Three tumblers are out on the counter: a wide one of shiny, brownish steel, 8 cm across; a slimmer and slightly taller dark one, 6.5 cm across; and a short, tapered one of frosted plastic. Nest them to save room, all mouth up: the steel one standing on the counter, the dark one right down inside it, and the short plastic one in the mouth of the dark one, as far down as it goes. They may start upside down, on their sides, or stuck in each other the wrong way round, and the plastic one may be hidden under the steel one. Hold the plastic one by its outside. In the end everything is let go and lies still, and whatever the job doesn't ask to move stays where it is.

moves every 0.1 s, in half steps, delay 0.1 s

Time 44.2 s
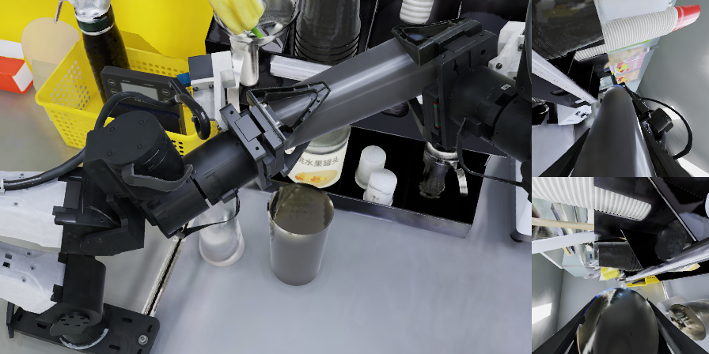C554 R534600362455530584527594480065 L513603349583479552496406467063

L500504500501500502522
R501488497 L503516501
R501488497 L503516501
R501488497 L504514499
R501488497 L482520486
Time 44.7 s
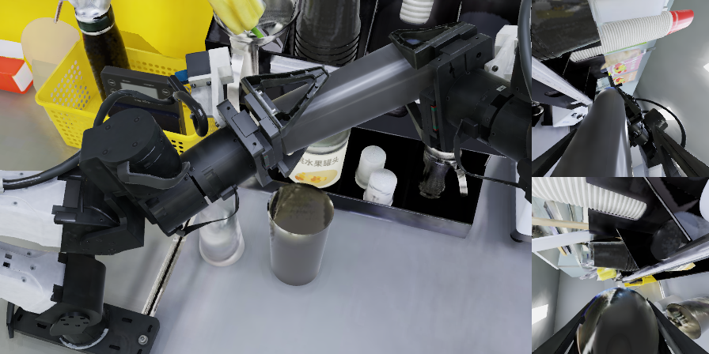C554 R534602363455533583528593478065 L513602349582477552494406468091

R501488497 L459524473
R501490497 L437530464
R502492499 L427538466500494506500
L432540475501492508500
R490498497508496488490 L441544486508490521500
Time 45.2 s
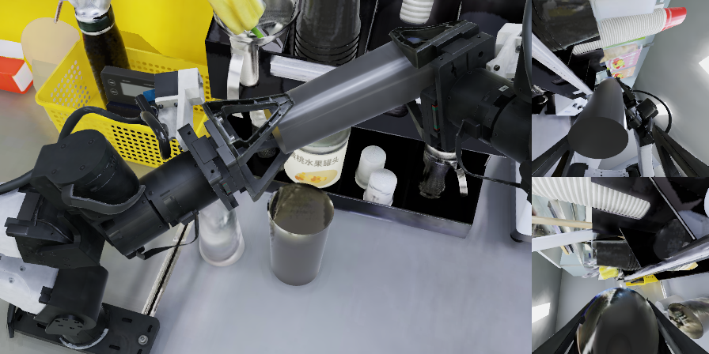C554 R534601362454531583527594480065 L503603340585476547491406468091

R481502495514494475490 L448546494515490533500
R472504494521490466490 L460548502520490541500
R472506494524490461490 L468532510521492539500
R474512493525492458490 L472516515518492536500
R474516493524494456490 L475510514517496534500
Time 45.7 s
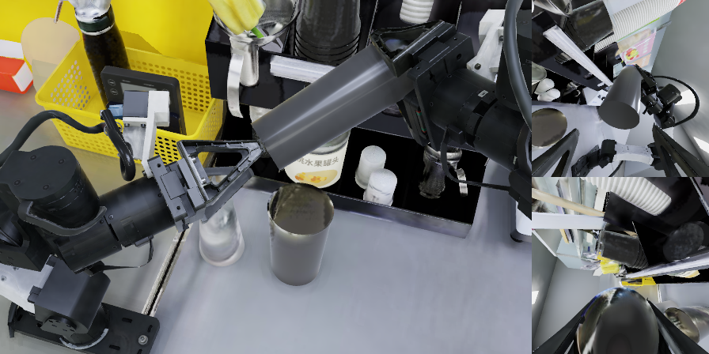C554 R528599361453528583542590493065 L495614337589495546517411458091

R474518495523494455490 L478514515516496535500
R475516497523494455490 L478516515514498537500
R475516497525494454490 L479518519514496537500
R471520496525496454490 L483522517513498538500
R471524496522496453490 L487532516514498542500
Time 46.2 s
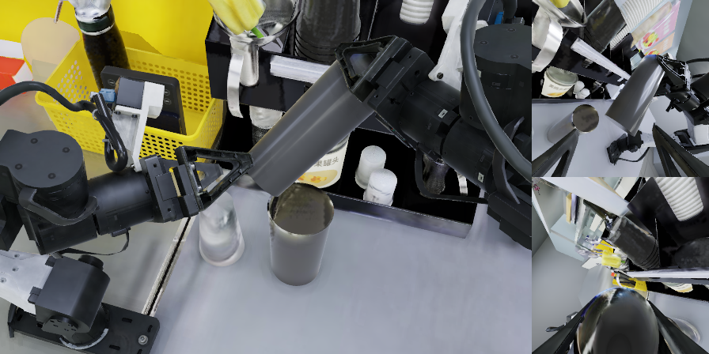C554 R521599358453525584563576512065 L489620340586517548542424451091

R471524498522496453490 L486536514512500542500
R473524497524498452490 L484534515512500542500
R471526496524496452490 L482534515512500542500
R473526496524498452490 L480534516513502544500
R475526497524498452490 L477536518514502546500
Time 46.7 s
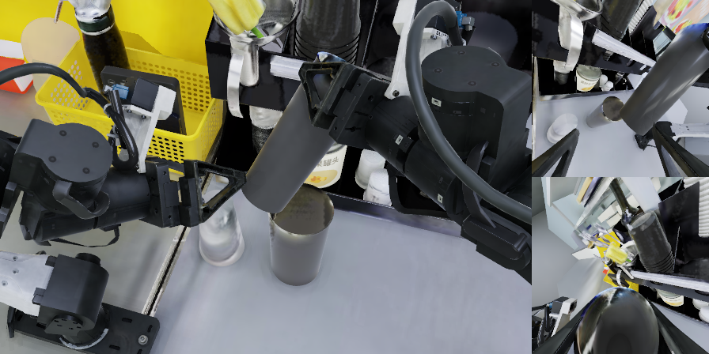C554 R513600355453522586579554529066 L485628343577540550564445446091

R476526494524498450490 L475536518515502545500
R479526495524498450490 L475536518515504545500
R483526496522500453490 L475534518514504542500
R489526498520502458490 L479528517513504538500
R492524501518502463490 L482524515510504532500
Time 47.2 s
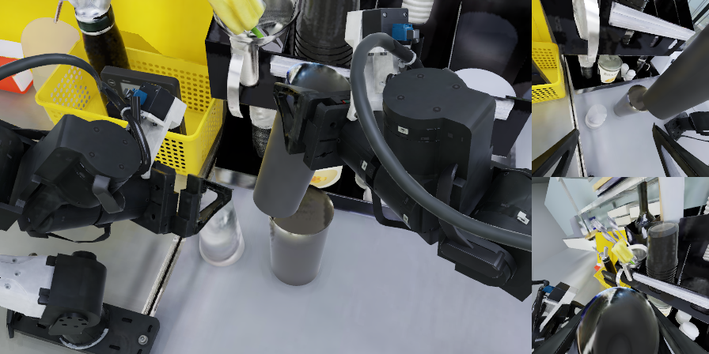C554 R507601352455519587589524540066 L478638346561560553577473442091

R497522503511502472490 L490512513508502521500
R497528503508502476490 L490510513507502519500
R496532501505502481490 L489510511506502517500
R494536500505500481490 L490512513507500519500
R496534501504500481490 L490512513507500519500
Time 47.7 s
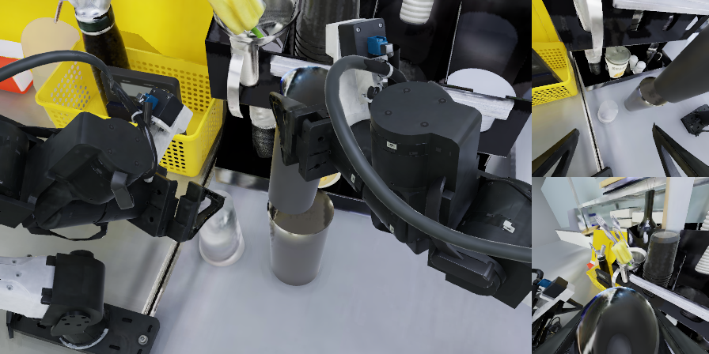C554 R507603352458518589591511541066 L476640347555565553578483440091

R496532500504500481490 L488512513507500519500
R496532500506500483490 L486512514506498517500
R496528500503500486490 L492508512505498513500
R497524499500500489490 L495504510504498509500
R499516498500500494490 L497502508503498507500
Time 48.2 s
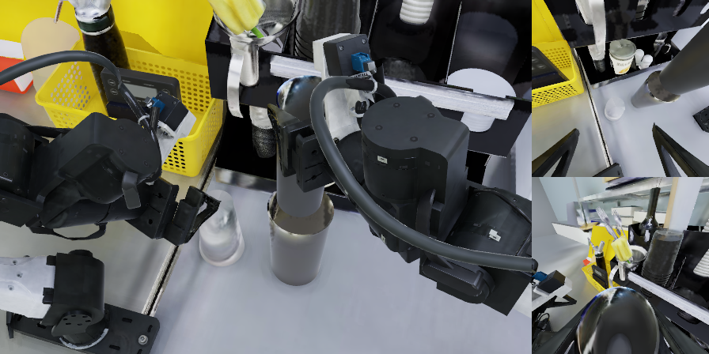C554 R506606352459518589591502542066 L474643348549568554579491439091

R499516498 L497500508504498505500
R497516499 L498498507
R497514499 L498498507
R499510498 L498498507
R500508500 L498498507
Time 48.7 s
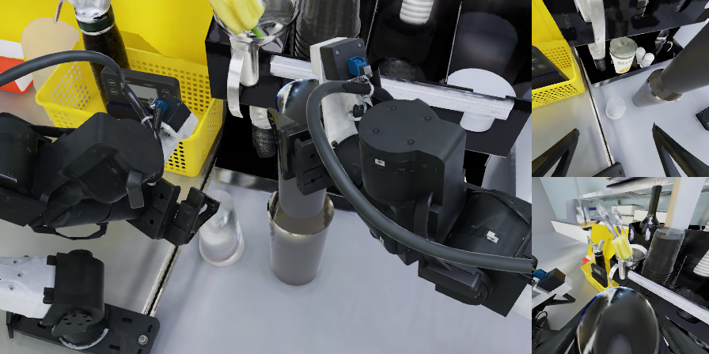C554 R506608352459519589591500542066 L474643348548569554579493439091

R500504500 L497496508
L498498505
L499498503
hold
hold
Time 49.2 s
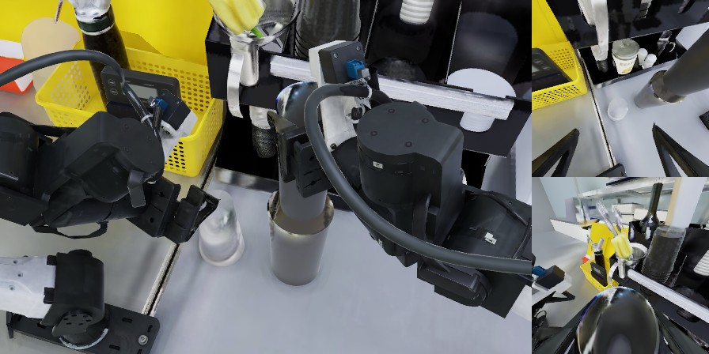C554 R506609352459519589591500542066 L474643349547568556580494440091

hold
hold
R498522501499500498490
R498544501499500496490
R500572500496500495490
R502582499
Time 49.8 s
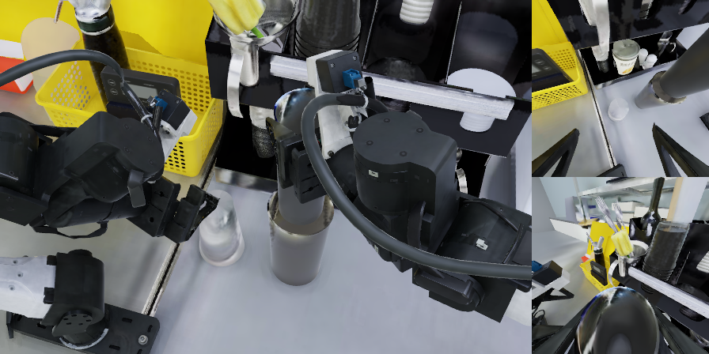C554 R506613352459519589591500542066 L474643350547568556580494440091

R504560499
R503560497
R502562499
R504568499
R504576499
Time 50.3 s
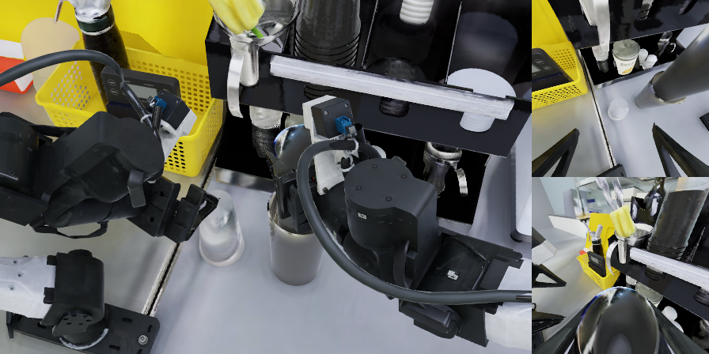C554 R506627352459519589591500542066 L474643350547568556580494440091

R500572500
R500570500
R500560500
R500548500
R500540500
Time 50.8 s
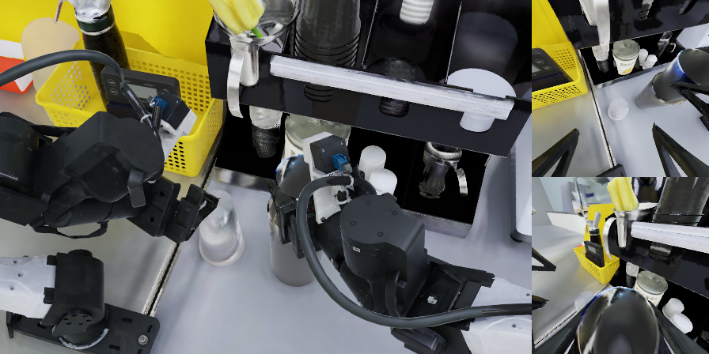C554 R506640352459519589591499542066 L474643350547568556580494440091

R500536500
R500530500
R500528500
R500526500
R500528500
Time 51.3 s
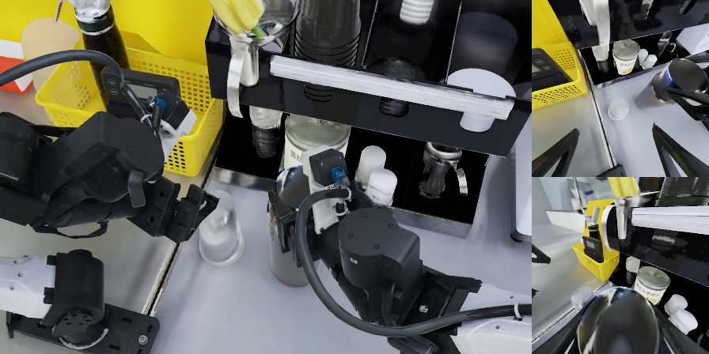C554 R506645352459519589591499541066 L474643350547568556580494440091

R498528501
R498522501
R500516500
R500510500
R500510500
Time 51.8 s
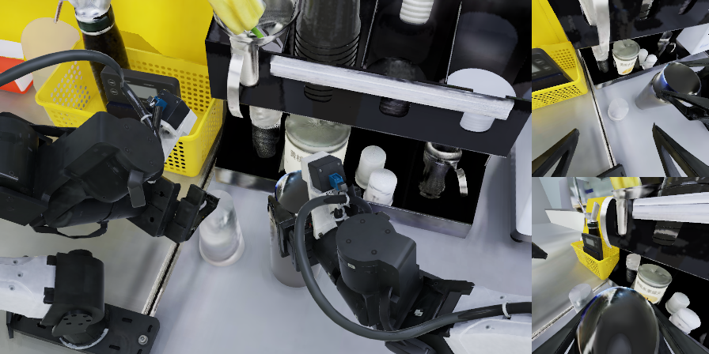C554 R506648352460519589591499541066 L474643350547568556580494440091

R500510500
R499510498
R500510500
R500510500
R500510500
R499508498
R501508497
R502508499
R500508500
R501508497
R502508499
R502506499
R502506499
R502506499
R502506499
R502506499
R502506499
R502506499499500498527
R502506499499500498527
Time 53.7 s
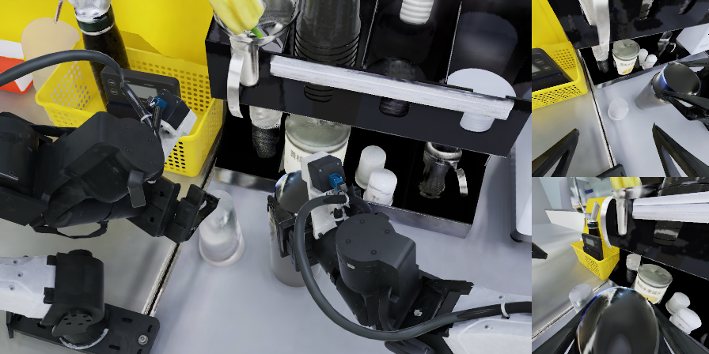C554 R506648352459520589591500541073 L474643350547568556580494440091

R500502500499500498518
R494484502
R493468505507500508500
R493470505507500508500
R493472505507500506500
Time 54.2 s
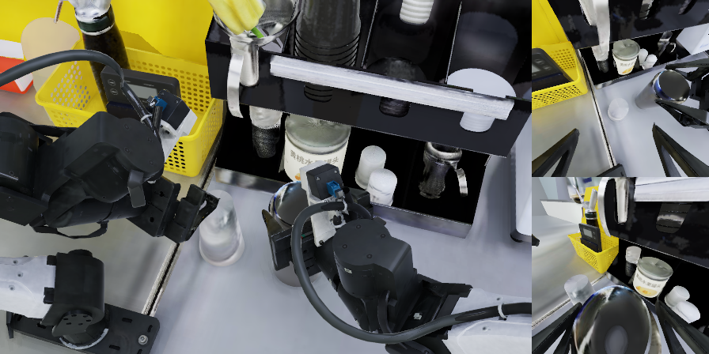C554 R507652351460524589591498541091 L474643350547568556580494440091

R495478504504500505500
R495480504
R495480504
R496484501
R498490501
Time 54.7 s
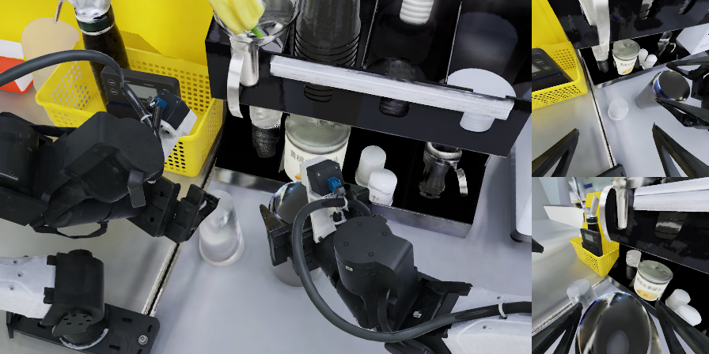C554 R507650352460522589591499541091 L474643350547568556580494440091

R500496500
hold
hold
R511494474 L500504500499500503500
R522490451 L502506499
R534484431 L502508499499498503500
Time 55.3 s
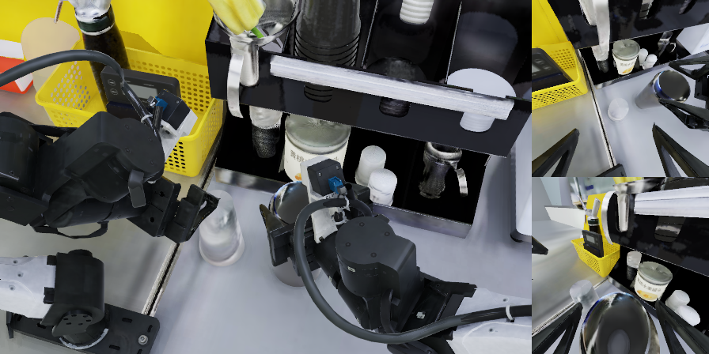C554 R507647349458521588590499543091 L474643350547569556580494440091

R547498426497506503500 L502508499499496503500
R552512430494510502500 L501510502
R545516455488514520500 L500512504499492503500
R536518477483518532500 L498512505499492503500
R529526491476520539500 L498516505500492504500
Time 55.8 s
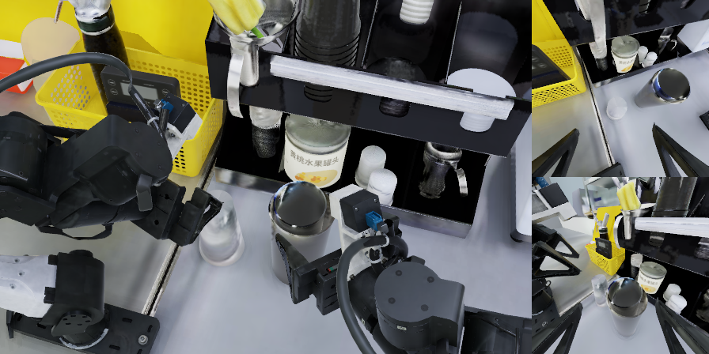C554 R512640335454517587589506545091 L475644349546570555580494441091

R522532496473518542500 L498518505500492504500
R518530497472516545500 L497520503500492504500
R516530498472514545500 L497524503500490506500
R516530496472512545500 L497526503500490506500
R514530497472512545500 L496528506501488508500
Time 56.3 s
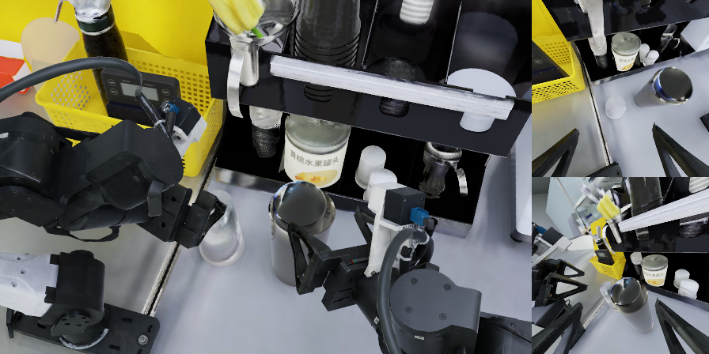C554 R515637334456514589585538536091 L476646348543572555582494443091

R514530497472512545500 L494528507500488506500
R512530498472512545500 L494528507500488506500
R514528497473512547500 L493528505502488506500
R515528499472512545500 L495528504503490507500
R515528499472510545500 L495528504503488507500
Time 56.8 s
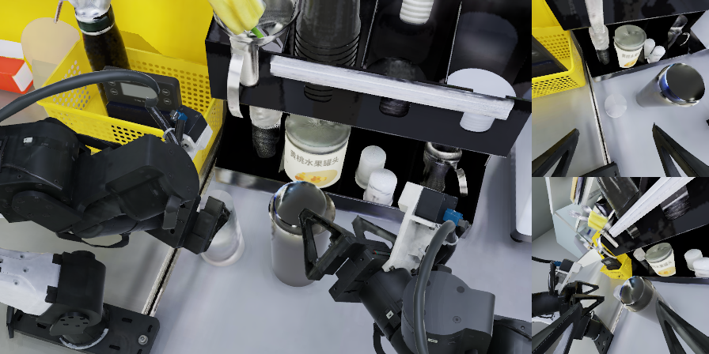C554 R517634334457512589569569524091 L476649348539574555584496446091

R513528499472510545500 L494528507502488506500
R513526499473510547500 L493528505502488506500
R513526499473510547500 L493526505502488506500
R513526499473510547500 L495526504502488506500
R513528499472510545500 L494526507502488506500
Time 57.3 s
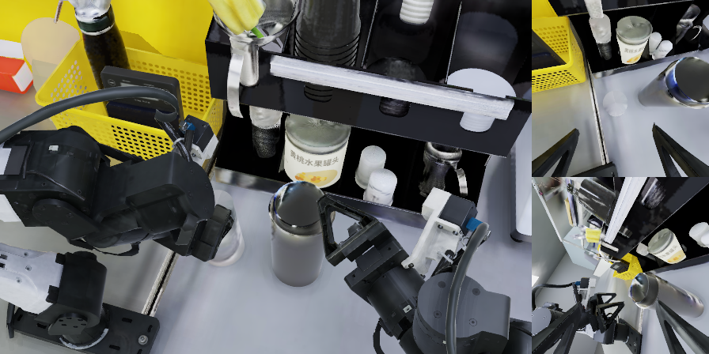C554 R519632334456509589542590511091 L477653347534576556587498450091

R512528498472510545500 L493526505502488506500
R510528498472508545500 L495524504502490506500
R510524498473508547500 L495524504503490503500
R511524500473508547500 L495526504503488503500
R509528501480508531500 L493520505503490503500
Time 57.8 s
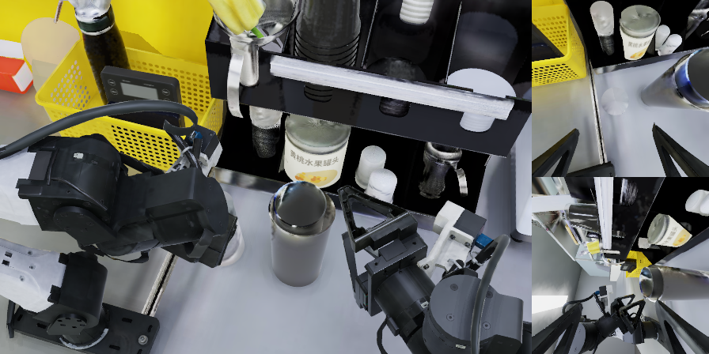C554 R521631333456508590511599497091 L477656347529578556589501454091

R504532500487506516500 L492514507503492503500
R503534501491504504500 L493508509504494500500
R503534501493504498500 L492508507504496500500
R503534501494502496500 L492508507504496500500
R503534501495502493500 L493508509505496502500
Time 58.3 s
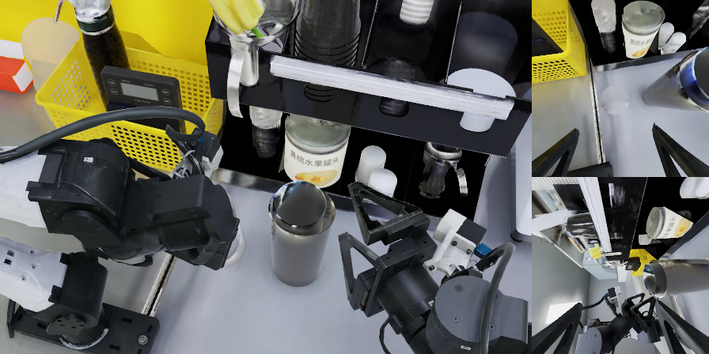C554 R522631333457507590498600491091 L477658347527578557590501456091

R503530501497502493500 L494504507
R501518502 L496502506
R500510500 L497502503
R500506500
R500506500
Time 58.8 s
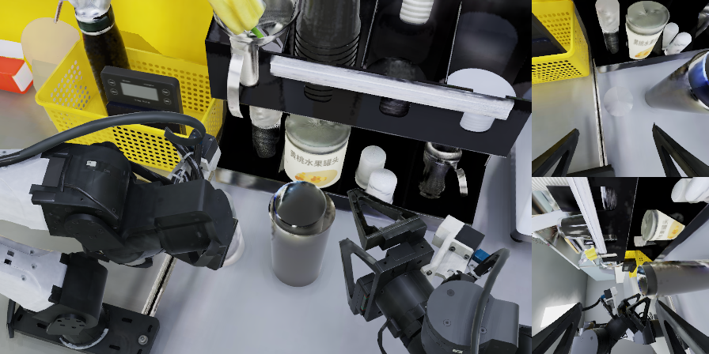C554 R522634333458510590500599490091 L476659348525577559590503457091

hold
hold
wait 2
L508516510
L516530520
L513546529
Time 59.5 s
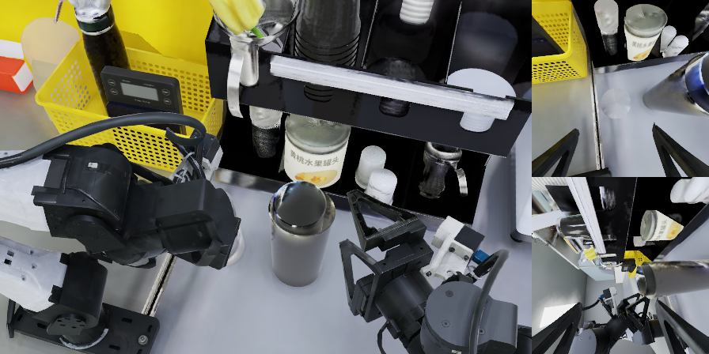C554 R522634333458510590501599489091 L478659348527576559591500458091

L509550529499506509500
L507548523497508510500
L504534511495510510500
L503530507495510510500
L507526508496508506500
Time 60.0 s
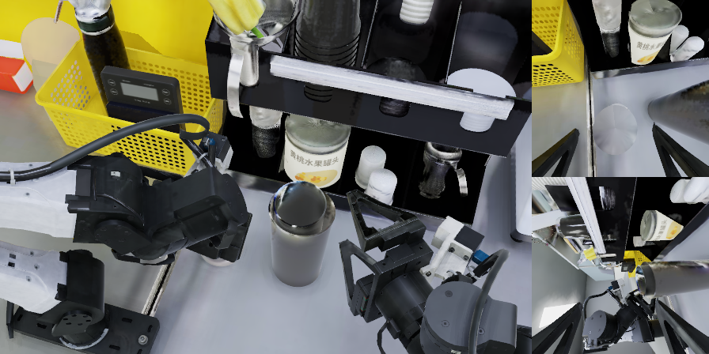C554 R522635333458510590501599489091 L481667354526575561592501460091

L505526509496506506500
L504524505496506506500
L504522505496506506500
L504520505495506504500
L504520505495506504500
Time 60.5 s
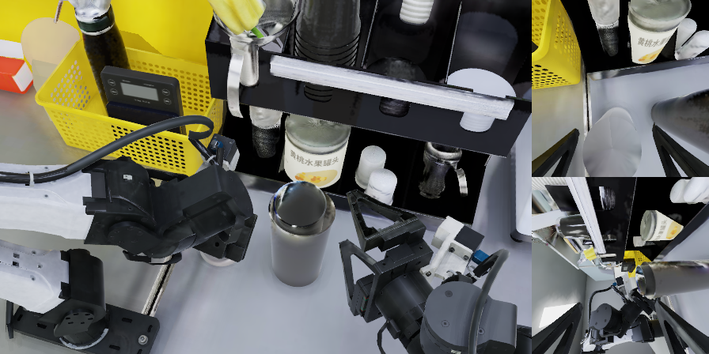C554 R522635333458510590501599489091 L482671357525575561591502459091

L503518503495506504500
L502514499495506504500
L501510497495506504500
L501506497495504504500
L501506497496504501500
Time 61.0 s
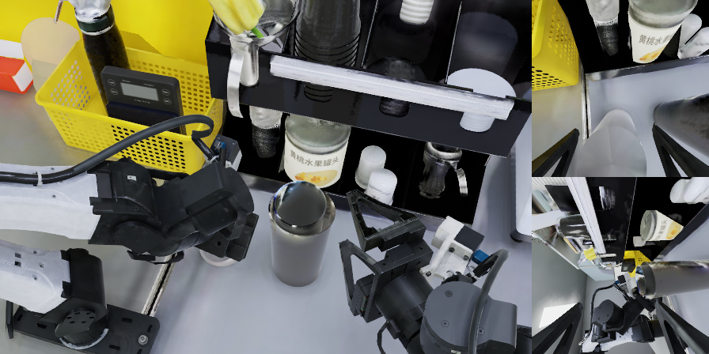C554 R522635333458510590501599489091 L482673358525576560591503458091

L501504497
L503504497
L503502497
hold
hold
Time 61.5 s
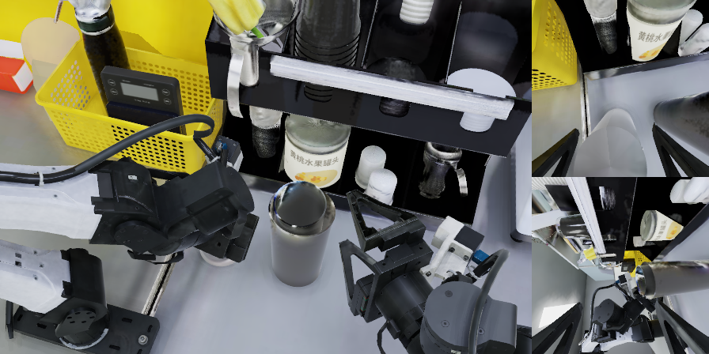C554 R522635333458510590501599489091 L482673358525577559590503457091

L500500500498500501460
L500500500500500500460
L500500500500500500473
L500500500500500500490
L500498500500500500491
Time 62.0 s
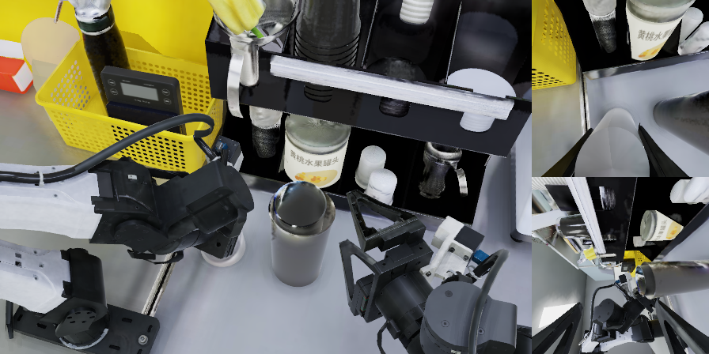C554 R522635333458510590501599489091 L482674358526577558590503457054

L500498500500500500491
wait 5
R501496502499500503500 L500472500
R504492505500502504500 L500446500
R504488505500502506500 L505416502503498490490
R505484507501502508500 L517394506506498476490
R505482507501502508500 L516400507506496472490
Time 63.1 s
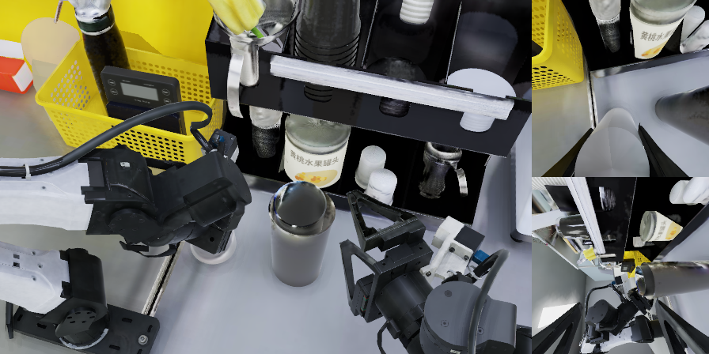C554 R523635334459510590501599489091 L480668357523579557590505457054

R507478506500502511500 L506404504508494465490
R507472506501502515500 L499404503508492460490
R507472506501502515500 L499420503508494465490
R507468508502502516500 L501414502509494462490
R507462508503502518500 L498410501513494461490
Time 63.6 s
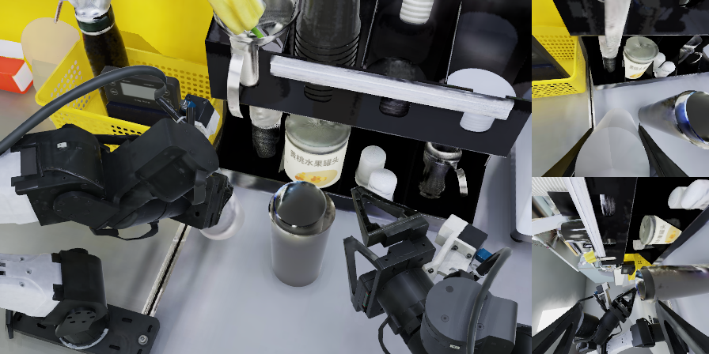C554 R524635335461510591501599489091 L480652357537570561590489458054

R507462506503500518500 L501420502510494466490
R508458505503500520500 L503412503513494463490
R509454507502502523500 L509404501516496457490
R512448508503502525500 L523398500517496450490
R512446508503502525500 L530396501516496447490
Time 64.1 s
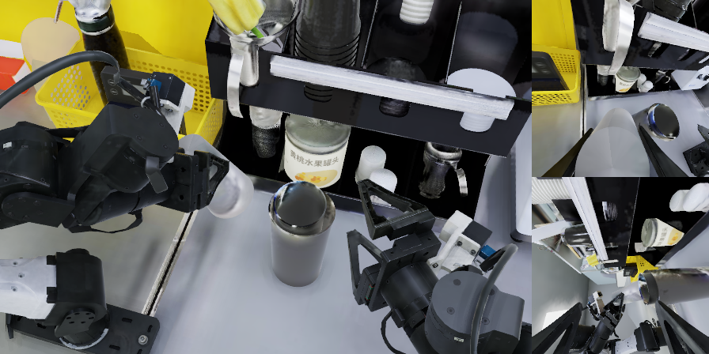C554 R525634337462509592498599489091 L481638357552554566586471457054

R512438508504502526500 L541412501512494448490
R511436506504502528500 L548424501508494448490
R512436508506502528500 L553444499505496451490
R514438508506502528500 L559470498501496459490
R514438508506502526500 L567492496497498465490
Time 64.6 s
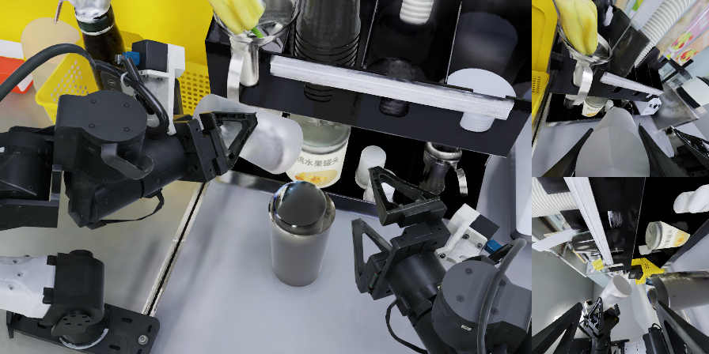C554 R528630339465506593491599490091 L492619357568523570568442454054

R513438506506502528500 L569498495495500465490
R510442503506500526500 L544508496496500478490
R508446503505500524500 L538508494497500480490
R510446503506500521500 L538500492498502477490
R510444503506502521500 L539502491498502477490
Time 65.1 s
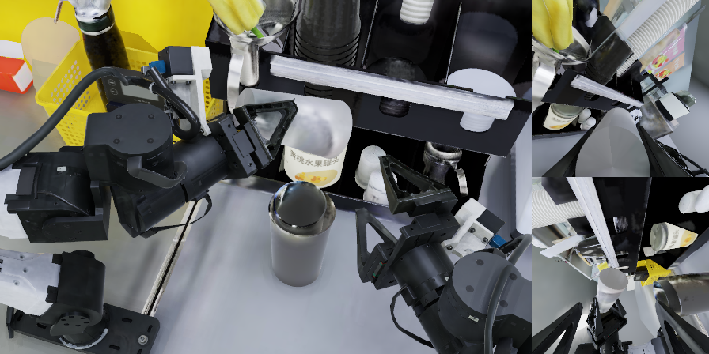C554 R529627340467504594485598491091 L503615356571506570551427454054

R507448502506500521500 L527514492496502489490
R507450502505500519500 L524512491496502489490
R507454502505500519500 L522504489497502486490
R507452502505500518500 L522504489497502486490
R507454502505500518500 L520508490496502491490
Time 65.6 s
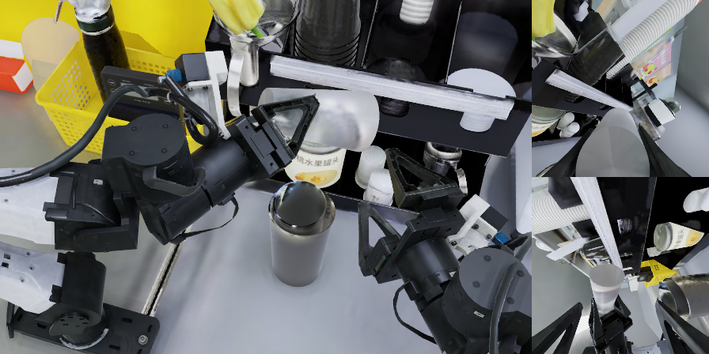C554 R530625341468502595482598492091 L509613356572497569541421454054

R507454502505500518500 L518510491496502491490
R507456502505500518500 L518506491498502490490
R506456500505500518500 L518506491498502490490
R504456500506500515500 L513510491
R504458499506498515500 L508514493
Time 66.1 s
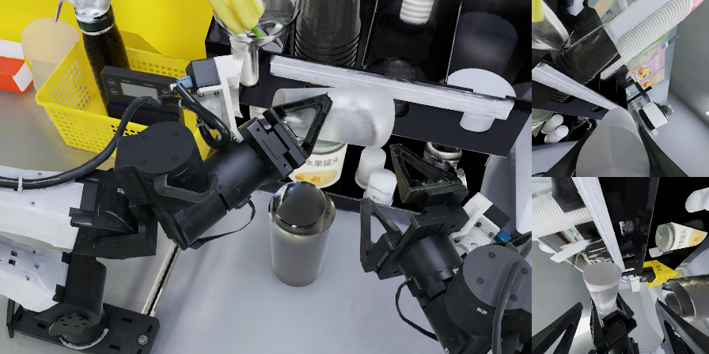C554 R531624341468501595479598492091 L512613355572492569535418454054

R504458499506498515500 L503512492
R504460499505498513500 L503510492
R504460499505500513500 L503510492
R504466499504500511500 L503508492
R502482499501500508500 L502508495
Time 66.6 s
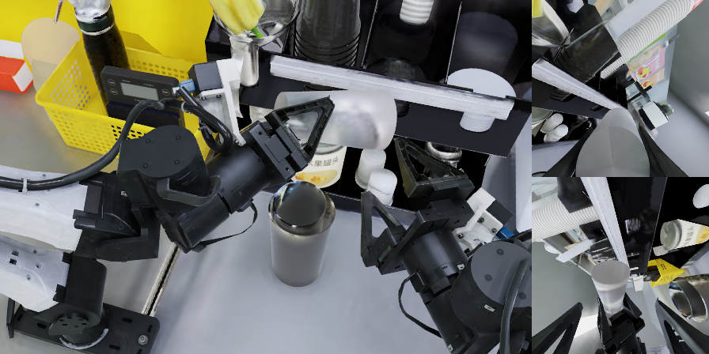C554 R531621341468498595476597494091 L513614355572492569535418454054

R502494499 L501504497
hold
hold
hold
R495496519
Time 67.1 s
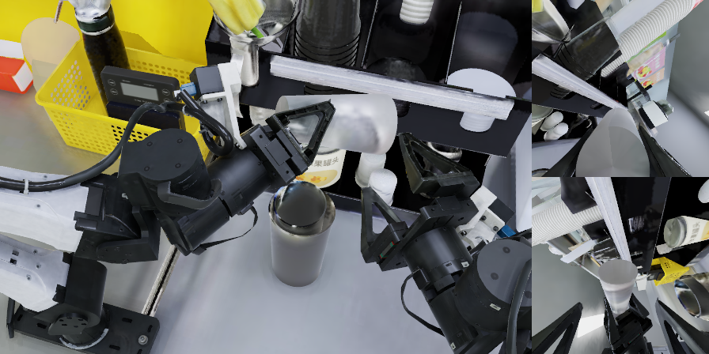C554 R531619341468497595473596494091 L513614354572492569534418454054

R489494538
R477498552
R470504550500494496500
R470504544500492496500
R478504528499492496500
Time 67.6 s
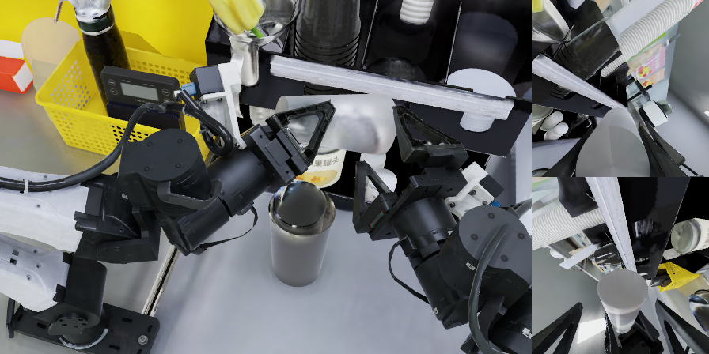C554 R530618350472496596472596496091 L513614354572492569534418454054

R480502521499492496500
R484496519502494499500
R486496520
R488502518
R491500514
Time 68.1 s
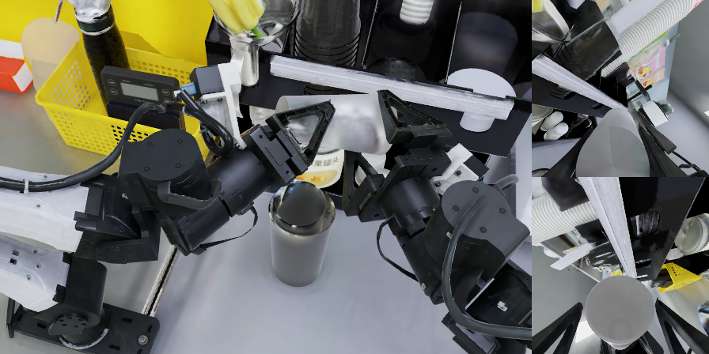C554 R527618356469497595473596495091 L513614354572492569534418454054

R491498514
R491496516
R492498514
R494498507
R496500501
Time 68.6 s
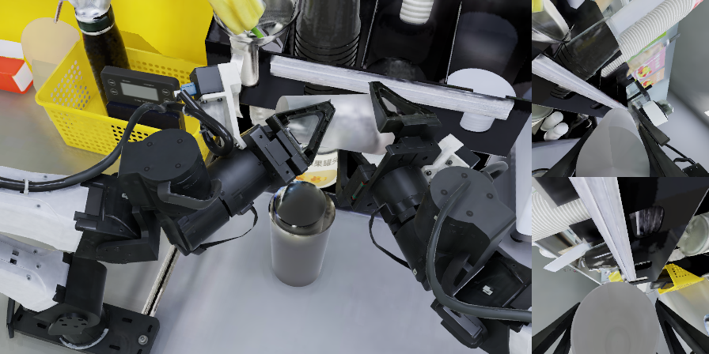C554 R526619359469498595474596494091 L513614354572492569534418454054

R500496500
hold
hold
hold
R500498500500500500464
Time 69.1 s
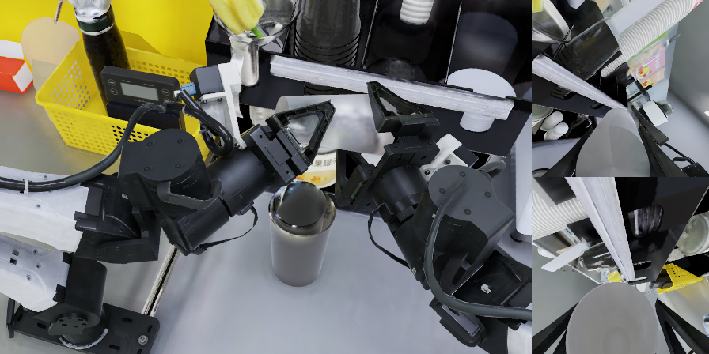C554 R525619359468498595474596493091 L513614354572492569534418454054

R500498500500500500464
R500498500500500500483
R497502499499500498490
R497502499499500498490
R499502498500500500490
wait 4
L500498500500500500539
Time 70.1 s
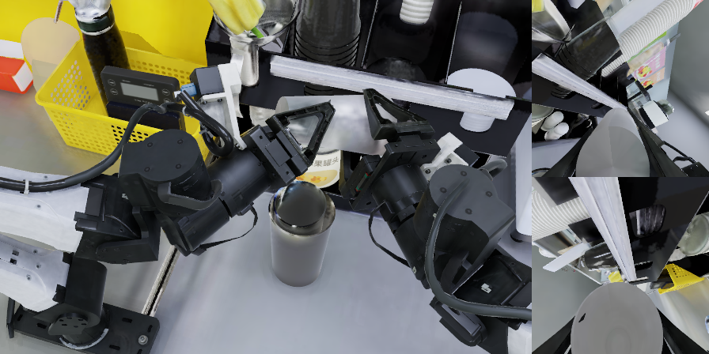C554 R526618359468498595474596494066 L513615354572492569535418454054

L500498500500500500539
L500498500500500500523
hold
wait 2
L480500482
L460502464
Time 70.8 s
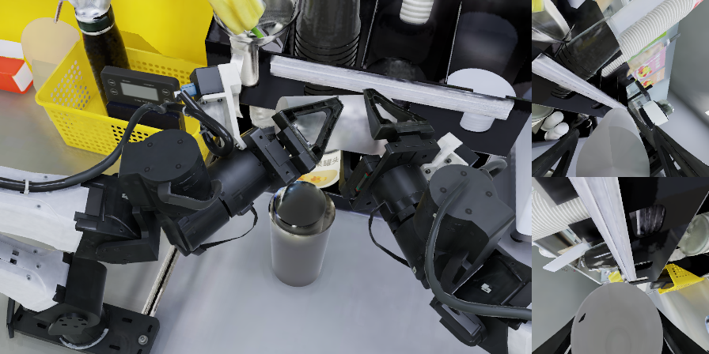C554 R526618359468498595474596494066 L513615354573493568535418454091

L440506450
L430516452
L432524458502492506500
R493500498503498486490 L438528457506500510500
R488496496506498472490 L445532451509510513500
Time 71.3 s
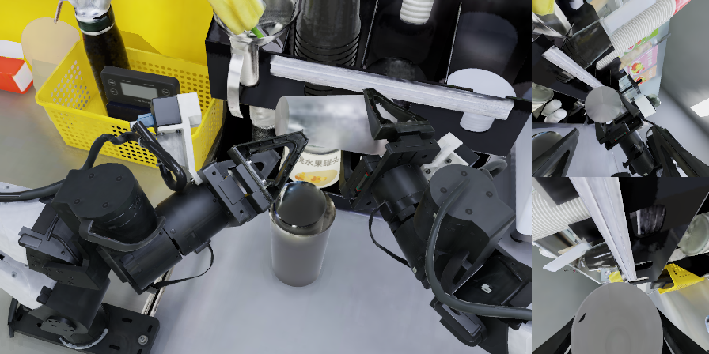C554 R526618359468497595474596494066 L503613340577490563528416453091

R486494497507498469490 L458530458509512513500
R481488495511496462490 L465528454512520515500
R479480495513496456490 L471536442517528517500
R484480498512498465490 L478526459513520510500
R484480498513498461490 L480528459513522510500
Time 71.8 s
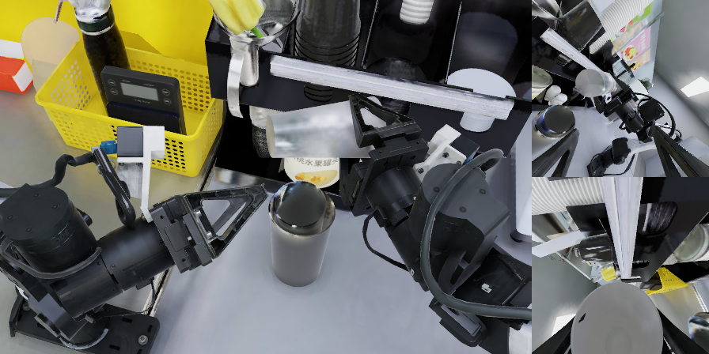C554 R523619358465501594494600497066 L495617328588491547522420445091

R480484497513498456490 L476532449516528513500
R477482496517496449490 L471536436518538512500
R477482496518496446490 L469534437517538511500
R477484496519496443490 L479528463514522508500
R477484496519496443490 L491520487510506505500
